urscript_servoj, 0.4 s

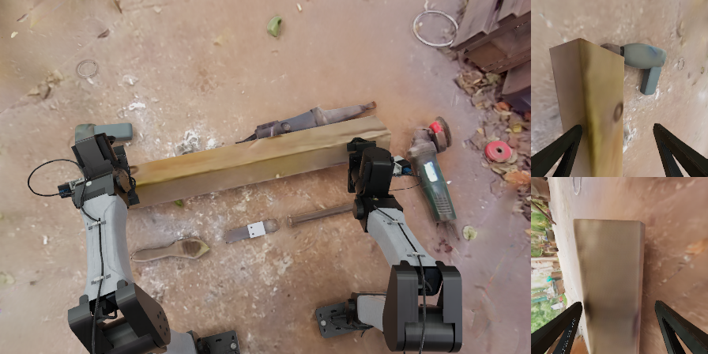R joints -14 85 37 8 3 81, 379 -306 96, 73 -24 -64, -66 1 -76, 92. L joints 9 105 84 -39 -9 -82, 447 300 147, 46 23 -86, 88 1 47, 92. Camera 99 10 949, 31 -7 -95, -23 -97 0
servoj([-0.2495, 1.4887, 0.6512, 0.1469, 0.0535, 1.4213]) # right
rq_move(0) # right
servoj([0.1614, 1.8257, 1.4652, -0.6893, -0.1552, -1.4359]) # left
rq_move(0) # left

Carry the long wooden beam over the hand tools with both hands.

servoj([-0.2300, 1.6272, 0.6675, 0.3315, 0.0613, 1.4493]) # right
servoj([0.1476, 1.8699, 1.4607, -0.6183, -0.1317, -1.4353]) # left
